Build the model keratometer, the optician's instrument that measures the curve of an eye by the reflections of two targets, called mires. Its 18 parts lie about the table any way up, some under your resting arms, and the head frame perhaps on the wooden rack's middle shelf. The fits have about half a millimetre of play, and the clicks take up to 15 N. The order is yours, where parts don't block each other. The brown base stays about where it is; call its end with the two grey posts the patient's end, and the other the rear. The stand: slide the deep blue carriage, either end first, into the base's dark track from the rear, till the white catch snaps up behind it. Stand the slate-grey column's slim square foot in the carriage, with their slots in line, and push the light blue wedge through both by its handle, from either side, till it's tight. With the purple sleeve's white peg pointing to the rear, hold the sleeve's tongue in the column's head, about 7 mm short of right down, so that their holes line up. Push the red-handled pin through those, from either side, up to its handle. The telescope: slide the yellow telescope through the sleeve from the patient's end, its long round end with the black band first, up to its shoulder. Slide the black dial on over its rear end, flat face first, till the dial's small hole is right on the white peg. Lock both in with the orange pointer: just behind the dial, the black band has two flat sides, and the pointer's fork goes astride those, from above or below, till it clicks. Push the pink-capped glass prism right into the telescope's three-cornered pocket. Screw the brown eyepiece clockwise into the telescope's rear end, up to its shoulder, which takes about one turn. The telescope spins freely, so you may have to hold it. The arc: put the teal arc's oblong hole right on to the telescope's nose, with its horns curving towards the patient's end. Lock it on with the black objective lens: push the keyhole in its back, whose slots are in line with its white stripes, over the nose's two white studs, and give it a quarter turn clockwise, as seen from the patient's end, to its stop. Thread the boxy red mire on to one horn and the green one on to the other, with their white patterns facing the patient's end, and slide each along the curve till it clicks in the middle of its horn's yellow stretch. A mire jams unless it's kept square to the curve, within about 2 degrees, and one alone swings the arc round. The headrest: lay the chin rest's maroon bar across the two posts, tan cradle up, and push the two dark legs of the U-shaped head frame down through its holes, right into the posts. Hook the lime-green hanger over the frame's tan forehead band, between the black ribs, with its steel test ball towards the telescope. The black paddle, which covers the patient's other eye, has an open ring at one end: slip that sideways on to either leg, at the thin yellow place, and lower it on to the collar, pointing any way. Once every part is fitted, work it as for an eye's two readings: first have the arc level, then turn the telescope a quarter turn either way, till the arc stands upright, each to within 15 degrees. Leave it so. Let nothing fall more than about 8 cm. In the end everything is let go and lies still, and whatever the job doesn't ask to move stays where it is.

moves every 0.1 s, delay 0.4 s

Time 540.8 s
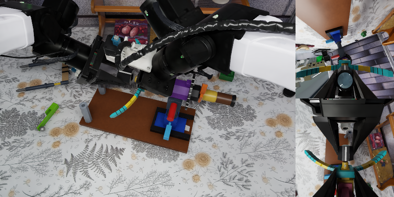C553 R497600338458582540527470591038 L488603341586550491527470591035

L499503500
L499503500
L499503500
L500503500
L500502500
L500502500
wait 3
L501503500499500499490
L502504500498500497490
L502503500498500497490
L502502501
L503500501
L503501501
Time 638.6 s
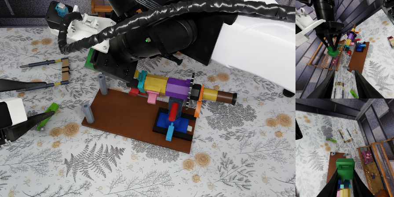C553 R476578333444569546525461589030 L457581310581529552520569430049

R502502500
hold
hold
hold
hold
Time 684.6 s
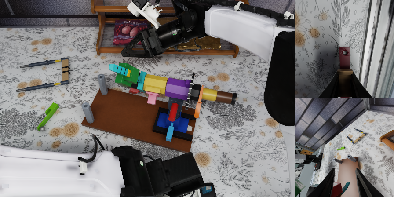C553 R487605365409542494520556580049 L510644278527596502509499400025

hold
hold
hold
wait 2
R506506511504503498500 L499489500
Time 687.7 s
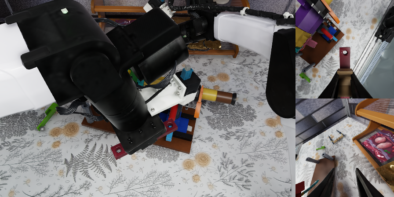C553 R497615383415549518538533587049 L499595299527596511547496412026

L466459508505490497490
L473465504505493496490
L471466502506493496490
L468467502505492497490
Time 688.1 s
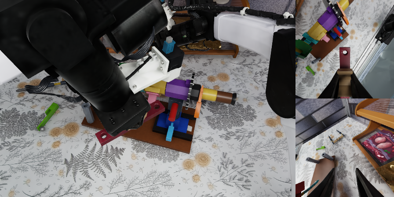C553 R497615383415549518538533587049 L493586303528595514553497416026

L463462506506490497490
L472468503506492497490
L475470508508491496490
L475471515509489495490
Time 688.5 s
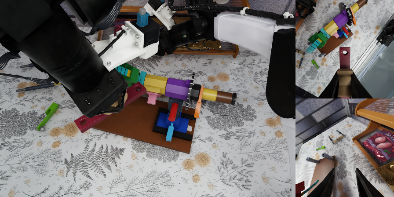C553 R497615383415549518538533587049 L485578305528594518560497420026

L476469521510488493490
L474480526508485496490
L474493528504484499490
L478501525502486501490
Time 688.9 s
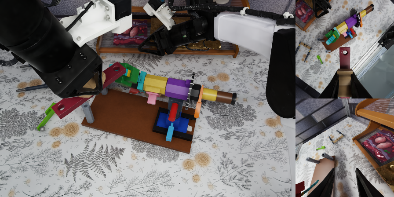C553 R497615383415549518538533587049 L478570309528593524568498427026

L483511527499487503490
L489518526498488503490
L490521526497488503490
L494521525499490502490
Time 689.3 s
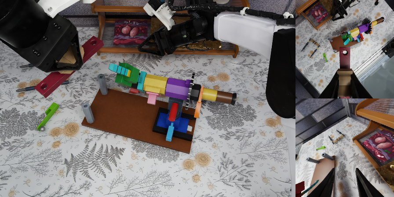C553 R497615383415549518538533587049 L469566317526591531579499438026

L498516524501492501490
L501512521503494500490
L502508519504495499490
L501507517504496499490
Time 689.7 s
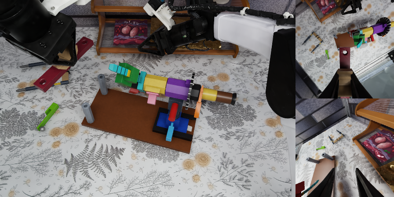C553 R497615383415549518538533587049 L465572324518594528585499447026

L501505515504496499490
L501505514504496499490
L501505513504496499490
L501505512504497500490
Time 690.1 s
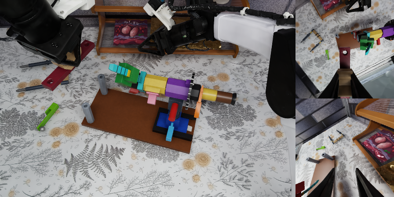C553 R497615383415549518538533587049 L465578329515595526588499452026

L501504512504497500490
L501502510504497500490
L500501508504497500490
L499499507504498500490
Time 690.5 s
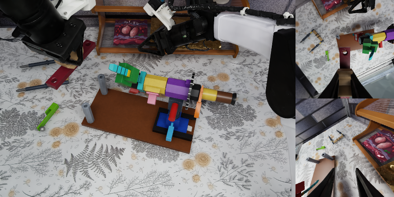C553 R497615383415549518538533587049 L465580332515595526589499455026

L499499506503498500490
L499499506503498500490
L500498505504499500490
L500498504503499499490
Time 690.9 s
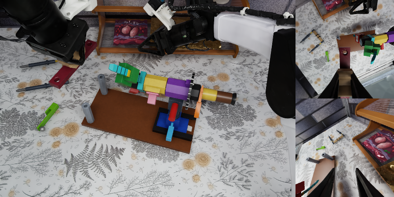C553 R497615383415549518538533587049 L465581333514595527590499456026

L500498503
L500497501
L499496500
L499497499
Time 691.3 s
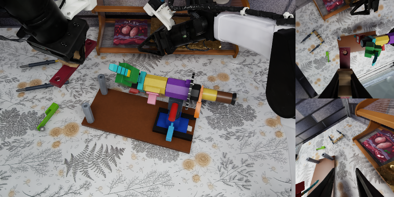C553 R497615383415549518538533587049 L465581334514595527590500456026

L499497498
L499497498
L499497498
L499498498
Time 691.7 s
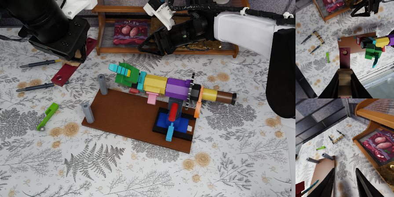C553 R497615383415549518538533587049 L465582335514595529590500457026

L499499498
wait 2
L501513509499498501490
L501525517498496501490
L501533524498494501490
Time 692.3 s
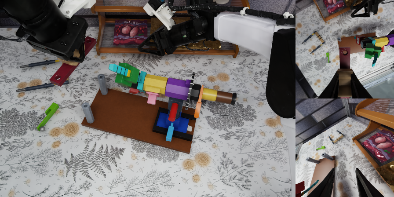C553 R497615383415549518538533587049 L465581335514594530590500457026

L503539528498493501490
L505543531498494501490
L505538527498495501490
L504538525498495501490
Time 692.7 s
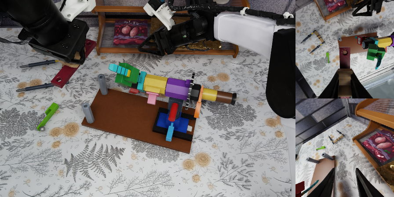C553 R497615383415549518538533587049 L464584336513595529591500459026

L504538523499495500490
L503540520498495500490
L503540518498496501490
L504534516498497501490
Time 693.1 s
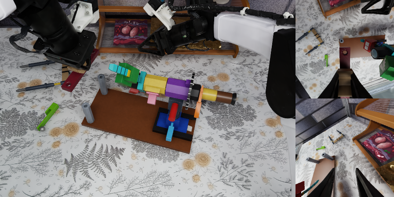C553 R497615383415549518538533587049 L464594342511596527593500464026

L504529513
L503525511
L502523508499498501490
L501522507
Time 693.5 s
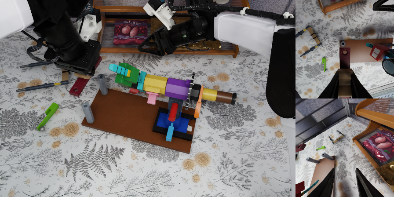C553 R497615383415549518538533587049 L465605346509596525595499468026

L501521506
L501520505
L501520504
L501520504
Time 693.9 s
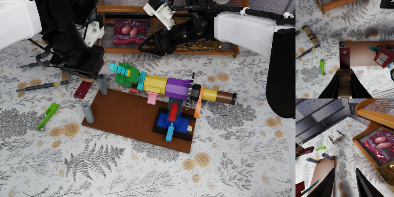C553 R497615383415549518538533587049 L465610348509596526595499469026

L500520503497499501490
L500519503497499501490
L500519503
L501518502
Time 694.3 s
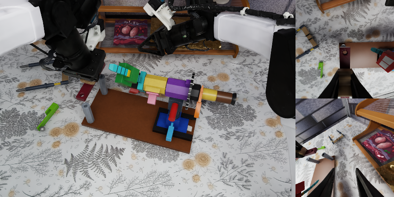C553 R497615383415549518538533587049 L465613349509596526595499470026

L501519501
L501519501
L501519501
L502516502
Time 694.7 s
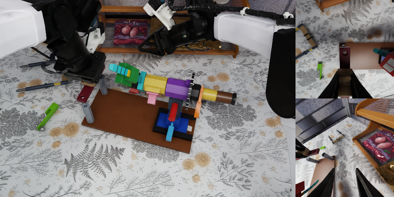C553 R497615383415549518538533587049 L465615349509596526596499471026

L502513502
L501512501
L501512501
L501512501497500502490
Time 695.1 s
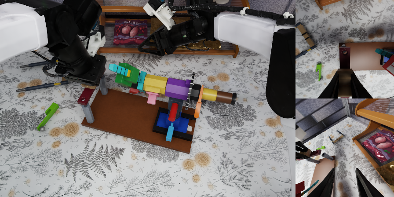C553 R497615383415549518538533587049 L465618349509596526596499471026

L501510500
L501506500
hold
L500498500
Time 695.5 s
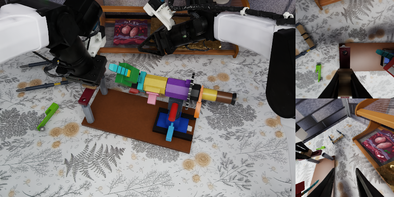C553 R497615383415549518538533587049 L465619350509596526596499471026

L500498500
L500498500
L500498500
L500498500
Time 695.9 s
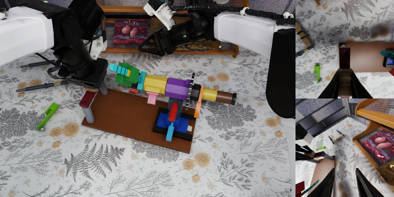C553 R497615383415549518538533587049 L465622350508597523596499471026

L500498500
L500498500
L500498500
L500498500
L500498500
L500498500
L500498500
L501498501
L501498501
L500501501
L498505500501500500490
L498508499502500500490
L498510498501500501490
L498511497
L499507498
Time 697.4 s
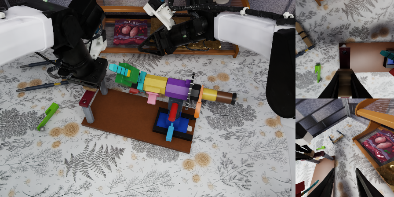C553 R497615383415549518538533587049 L465621350507597524596500471026

L499506498
L498505497
L498505496
L498505496
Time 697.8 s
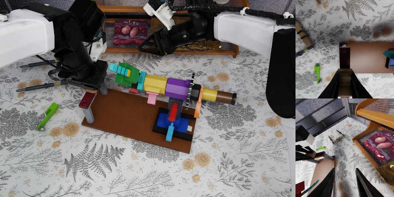C553 R497615383415549518538533587049 L465623350507597524596500471026

L498505496
L498505496
L498505496
L498504496
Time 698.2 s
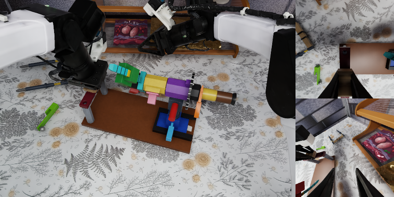C553 R497615383415549518538533587049 L465623350507597525596500471026

L498504496
L498504496
L498504496
L499504497
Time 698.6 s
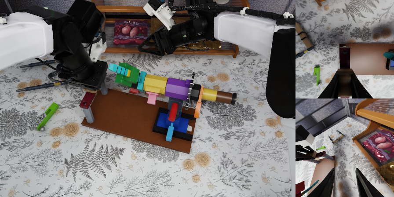C553 R497615383415549518538533587049 L465623350508596526596500471026

L499504498
L499504498
L499504498
L499503498
L499503498
L499503498
L499503498
L499503498
L499503498
L499503498
L499503498
L499503498
L499503498
L499503498
R502490491498499500500 L500501499
R504481481496499500500 L501499500500500500490
R506471471494498500500 L501499500500500500514
R507461464494498501500 L501499500500500500512
R506460466495498502500 L501499500500500500510
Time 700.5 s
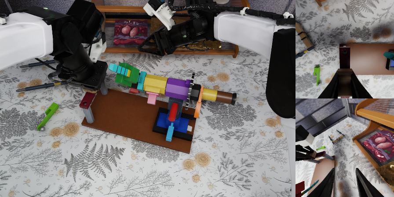C553 R497615383415549518538533587049 L465623350508596527596500472026

R507465464494497501500 L505491507504501497500
R508472462492497501500 L507485512507501496500
R508478462490498500500 L507485513508501495500
R509477459490498500500 L507479510507500496500
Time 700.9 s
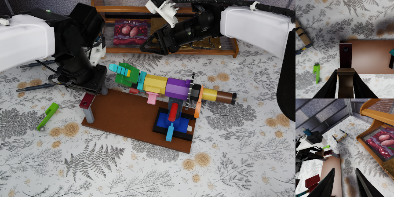C553 R499608376415550515537537585049 L463626347504598521596502472037

R509475459491498501500 L505473507506500496500
R509475460491498501500 L503470503505500497500
R510474455490498501500 L501463497504500497500
R511473450489498501500 L499458492502500498500
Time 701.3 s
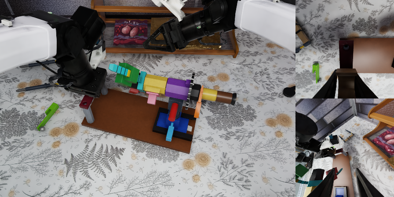C553 R501598366414550510535542584049 L463627347504598521596502472037

R512476449489498501500 L494453491503498498517
R511477451489498501500 L489450492505496498517
R507486467491498501500 L481461497507492497510
R503496480492499500500 L476472504509488497500
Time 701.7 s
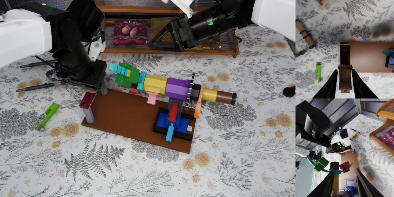C553 R504590355413550506533548581049 L464620349506597525596501471037

R501503490494499500500 L472488513510485498500
R500504494496500500500 L472502517510484498500
R500503495496500500500 L474512521510485498500
R500503495497500500500 L475515525512485497500
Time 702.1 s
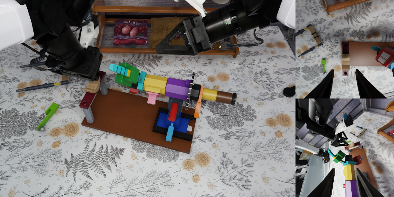C553 R507582343413549501531553579049 L462608347508595531597500474053

R500500496 L474515528514484497500
R500500497 L474515529515484497500
R500499498 L473516530516484497500
R500498499 L473517531517484497500
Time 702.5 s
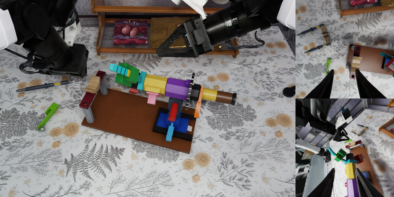C553 R508582342413549500531555578049 L454610350504593537599500488053

R500498499 L481509525514488497500
R500498499 L483508525513490497500
L486509525512492498500
L484515522510492498500
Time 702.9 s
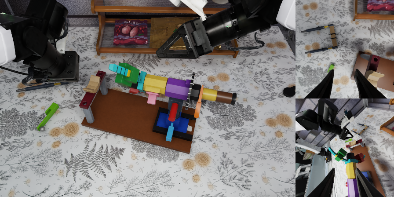C553 R507583341413549499531556577049 L446619356499590545600500503053

L485517517507493499500
L489516516505494499500
L492513515504496500500
L494512514503497500500
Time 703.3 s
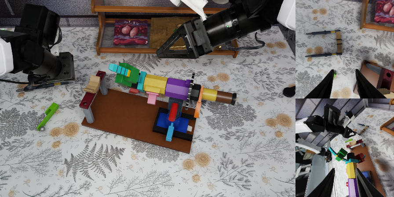C553 R507582341413549499531556577049 L441623361497585553599496512053

L494512512502497500500
L493512510502498500500
L493511510502498500500
L493511510
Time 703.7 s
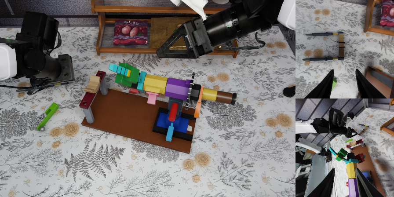C553 R507582341413549499531556577049 L439627365495583556599495516053

L494511508
L495510506
L496507504
L496505503
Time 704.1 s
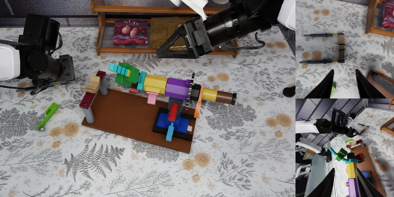C553 R507582341413549499531556577049 L439629367495582557599495516053

L496506503
L496506502
L496506502
L497504500
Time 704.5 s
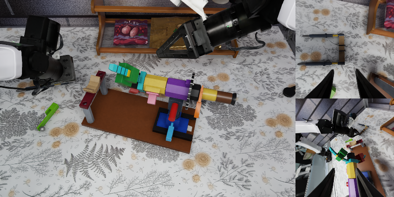C553 R507582341413549499531556577049 L438631368495582557598494517053

L498502500
hold
hold
hold
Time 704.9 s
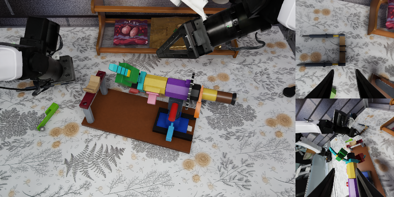C553 R507582341413549499531556577049 L438632368494582558598494518053

L498506508501500500500
L497512515502500500500
L496518519
L497516519
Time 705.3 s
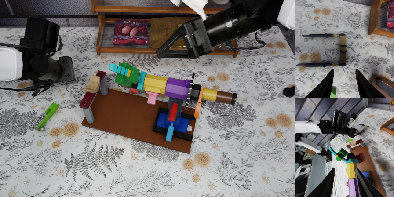C553 R507582341413549499531556577049 L437632369494581558598494518053

L499506517503500500500
L502499518504501499500
L503497518505501499500
L503498518504501499500
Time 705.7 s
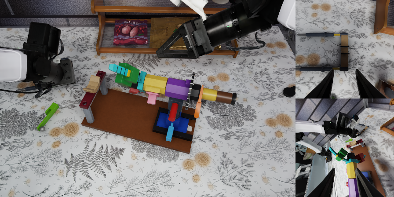C553 R507582341413549499531556577049 L436638371493582556598496519053

L502499515503500499500
L502499514
L502500512
L501501511
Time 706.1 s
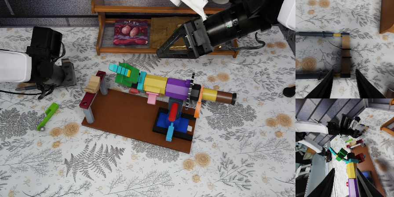C553 R507582341413549499531556577049 L435642373493582556598496519053

L501501510
L501500507
L502499506
L502498504
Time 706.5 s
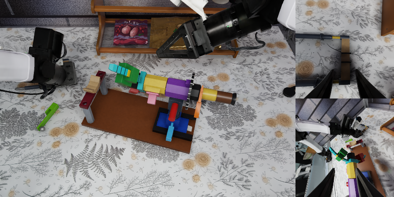C553 R507582341413549499531556577049 L435644376493581558598496519053

L502498504
L502498504
L502498504
L502497504
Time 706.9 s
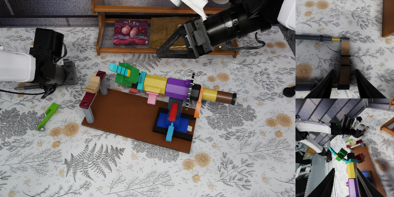C553 R507582341413549499531556577049 L435645377492581559598495519053

L502498502
L502498501499501499460
L501499500499501499460
L501499500499501500465
L501500499499500500481
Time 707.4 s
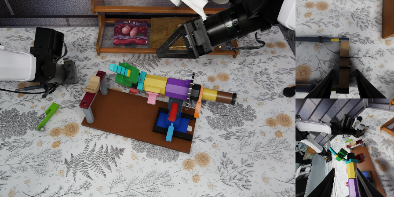C553 R507582341413549499531556577049 L435644378492581559598495519053

L501500499500500500481
L501500500500500500482
hold
hold
